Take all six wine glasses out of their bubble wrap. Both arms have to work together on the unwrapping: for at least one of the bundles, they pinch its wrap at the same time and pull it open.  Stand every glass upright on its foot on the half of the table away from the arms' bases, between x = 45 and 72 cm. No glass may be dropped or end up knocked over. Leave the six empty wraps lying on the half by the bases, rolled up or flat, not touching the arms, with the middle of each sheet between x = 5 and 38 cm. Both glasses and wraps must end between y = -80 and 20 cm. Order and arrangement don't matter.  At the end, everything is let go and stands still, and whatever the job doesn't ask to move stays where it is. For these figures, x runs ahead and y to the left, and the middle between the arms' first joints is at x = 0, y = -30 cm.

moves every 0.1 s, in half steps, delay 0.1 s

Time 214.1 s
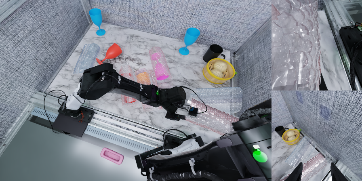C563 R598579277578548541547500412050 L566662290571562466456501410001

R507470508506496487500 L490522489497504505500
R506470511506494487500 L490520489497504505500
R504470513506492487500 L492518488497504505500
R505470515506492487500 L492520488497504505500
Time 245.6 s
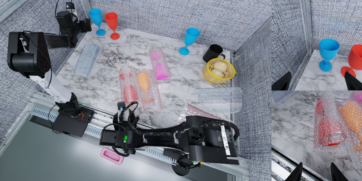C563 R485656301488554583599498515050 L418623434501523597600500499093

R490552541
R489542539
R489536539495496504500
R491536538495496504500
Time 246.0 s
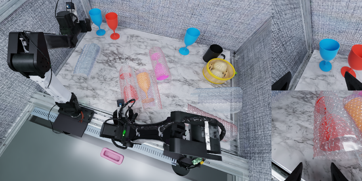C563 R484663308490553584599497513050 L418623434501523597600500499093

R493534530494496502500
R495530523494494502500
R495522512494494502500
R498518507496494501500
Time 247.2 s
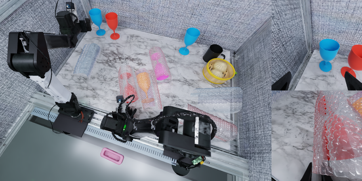C563 R482666313489553584599499514010 L418623434501523597600500499093

R506514500495498497495
R508516499493498498500
R508516499493498498500
R508516499493498498500
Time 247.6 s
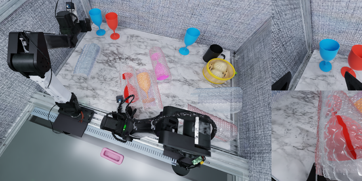C563 R482666313489553584599499514003 L418623434501523597600500499093

R508516499493498498498
R508516499495498497498
R508516499495498497498
R508516499493498498498
R490502495493498498498
R474488490494498500498
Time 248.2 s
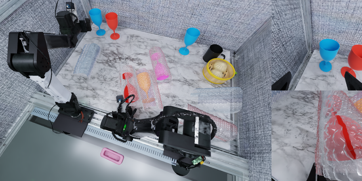C563 R482666314489553584599499514003 L418623434501523597600500499093

R458476486495498497498
R447466486
R445464480
R449464479
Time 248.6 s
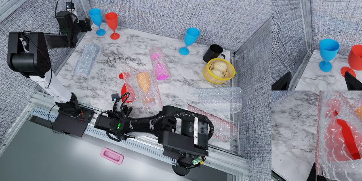C563 R476662313489554583599499514002 L418623434501523597600500499093

R453462479
R455460483
R459452484
R464446486
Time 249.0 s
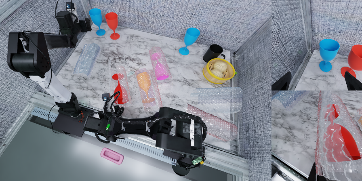C563 R467656311488555582599499515002 L418623434501523597600500499093

R469440487
R471436488
R473436488
R472438486
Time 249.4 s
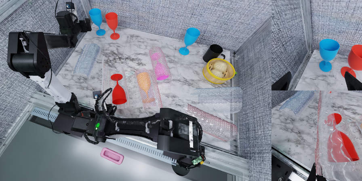C563 R460647309487556582599501515002 L418623434501523597600500499093

R479432488504502494498
R484424488507502496498
R491412492511502496498
R494402496516502497498
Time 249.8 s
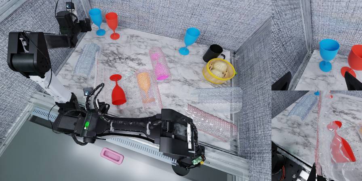C563 R454636308487556582599501515002 L418623434501523597600500499093

R497398497518502496498
R497394497519502494498
R497394497519502494498
R497394497519502494498
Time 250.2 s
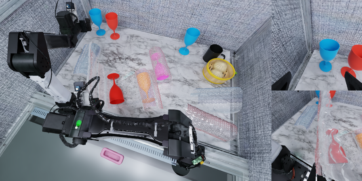C563 R452621307485552584599503515002 L418623434501523597600500499093

R499398498520502491498
R501400497520502489498
R506434498515502489498
R510468497511502488498
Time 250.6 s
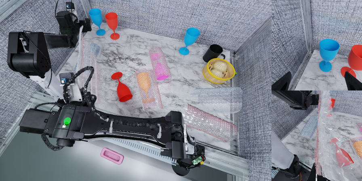C563 R449604307484546588599505515002 L418623434501523597600500499093

R514494498508502487498
R508500498507500489498
R503494497506500494498
R503494497507500496498
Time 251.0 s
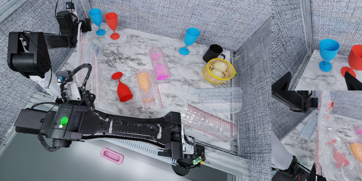C563 R450603307486545588599501515002 L418623434501523597600500499093

R503494497507500496498
R501494497507500496498
R501494497505500496498
R501494497505500496498
R501494497505500496498
R501494497506500498498
R501492497506500498498
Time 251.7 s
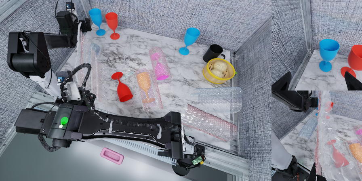C563 R450603307487545588599500515002 L418623434501523597600500499093

R501494497506500498498
R501492497506500498498
R501492497506500498498
R501494497506502498498
R501494497506500498499
R501492497506500498499
R499492498506500498499
R499492498506502498499
R499492498506502498499
R499492498506500498499
R501490497506500500499
R501490497506500500499
R501490497506500500499
R501488497506500500499
R501488497506500500499
R501488497506502500499 L501474485
R501488497506502500499 L501448470
R501488497506500500499 L500424456
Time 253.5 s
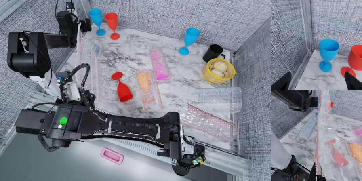C563 R450603307487545588599498515002 L417623434501523597600500499093

R501488497506500500499 L500430462
R499488498507500502499 L502434461498502501500
R499488498507502502499 L501448458492500501500
R501488497507502502499 L502448449487500500500
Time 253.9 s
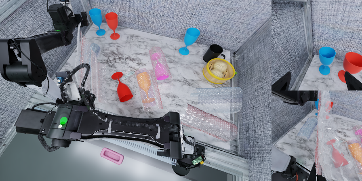C563 R450603307487545588599498515002 L417610429501519598600500499093

R501488497506502500499 L501458458489500499500
R501488497506500500499 L502450455492500501500
R501488497506500500499 L502456453489500499500
R501488497506500500499 L504450446487500500500
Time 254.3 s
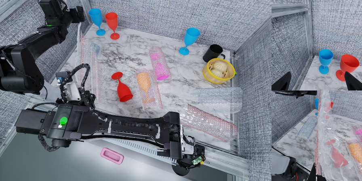C563 R450603307488545588599498515002 L417600424501520598600500499093

R501488497507500502499 L503460457492500501500
R501488496507500502499 L504454453492500501500
R501488497507500502499 L503458451489500499500
R501484497507500502499 L503448444487500500500
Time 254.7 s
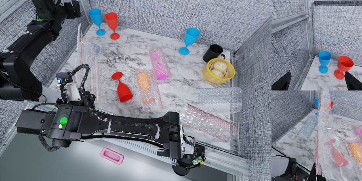C563 R450604307488545588599498515002 L417590418501520598600500499093

R501482497507500502499 L502460453492500501500
R503482497507502502499 L502458449492500501500
R503482497507502502499 L502464447489500499500
R503482497505502503499 L503454442487500500500
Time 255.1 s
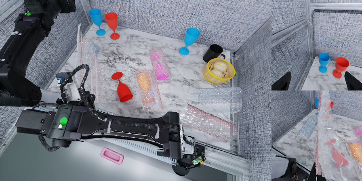C563 R450604307488545588599498515002 L417580412501520598600500499093

R501482497505500503499 L504464453492500501500
R501482496505500503499 L504462448492500501500
R501484496505500503499 L504466446489500499500
R501484497505500503499 L502456441487500500500
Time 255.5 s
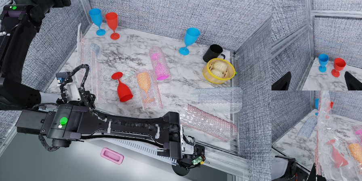C563 R450604307488545588599498515002 L417570406501520598600500499093

R501484496505500503499 L503466451492500501500
R496470506506492498499 L501468445492500501500
R490456514506482494499 L503472442489500499500
R486444523508474491499 L501460439489500499500
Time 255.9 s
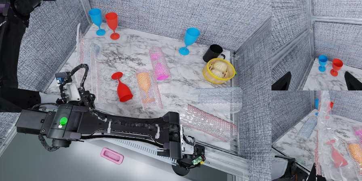C563 R450604307487545588598496517002 L417560400501519598600500499093

R491446518505478496499 L501470449492500501500
R493438525506476498499 L500476448490500501500
R488434527506472498499 L501484443487500500500
R483436533507466496499 L500472435489500499500
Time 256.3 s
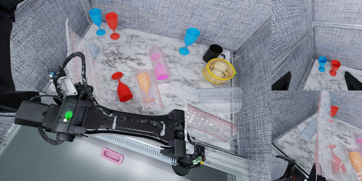C563 R447600310480544587596489527002 L417550392500518598600500500093

R487444525506474500499 L501484451489500499500
R480442536508466498499 L502510472487502500500
R471436547507458496499 L503534491483502499500
R467436561510450493499 L502540499484500501500
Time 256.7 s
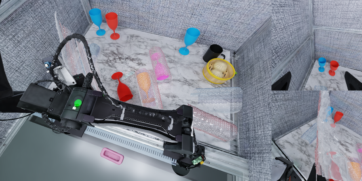C563 R445596316472545585590483539002 L417543385500516599600500500093

R469434573513446494499 L502532499487500500500
R467434567516440497499 L502526499489500499500
R464436558516436499499 L502524499491502499500
R464446551518436498499 L503524501492502501500
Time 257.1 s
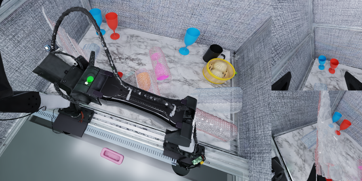C563 R443595330459547578578474556002 L417544385500518598600500500093

R465456549518434498499 L503524501492500501500
R467470548521434500499 L502524499492500501500
R466484551520434498499 L502524499491500499500
R467500553520434498499 L503524501491502499500
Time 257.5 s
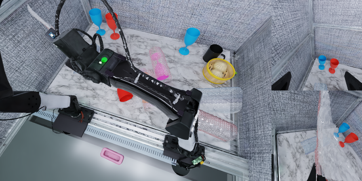C563 R441594341443547567560468573002 L417544385500518598600500500093

R465510553522434497499 L504524501492502501500
R465518555523434499499 L503524501492502501500
R469514554523432501499 L502524499492500501500
R477504552527432506499 L503524501492500501500
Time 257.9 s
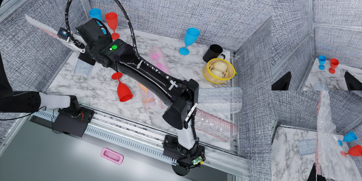C563 R441602353431549553538461584002 L417544385500518598600500500093

R484494549530434507499 L503524501491500499500
R483510518523450507499 L503524501491500499500
R477528493519466507499 L503524501492502501500
R475550474513478502499 L503524501492502501500
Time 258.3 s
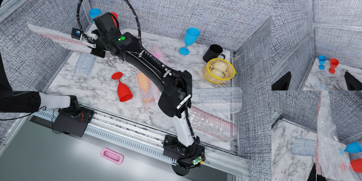C563 R443609364422547540518455588002 L417544385500518598600500500093

R474528471510484505499 L504524501492502501500
R477506474513490508499 L503524501491500499500
R477498480514494512499 L502524499491500499500
R483520478513496508499 L502524499492500501500
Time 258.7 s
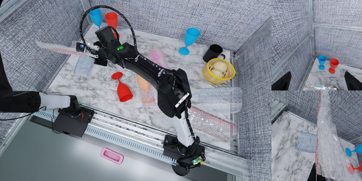C563 R442624361423552536511456589002 L417544385500518598600500500093

R481524468503496510499 L503524501492500501500
R481514460496498514499 L503524501492502501500
R479494461493498519499 L503524501491502499500
R477496455490498520499 L504524501491502499500
